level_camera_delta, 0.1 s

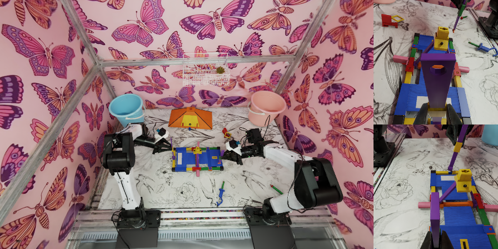R 171 726 372, -92 39 0, 0 -1 100, 8. L -105 747 442, 93 37 -7, 0 -18 -98, 18. Camera 872, -1 78 63, 100 2 0

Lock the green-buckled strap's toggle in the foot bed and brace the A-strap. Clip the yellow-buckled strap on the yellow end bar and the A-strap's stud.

R500500500500500500492 L500503500500500501485
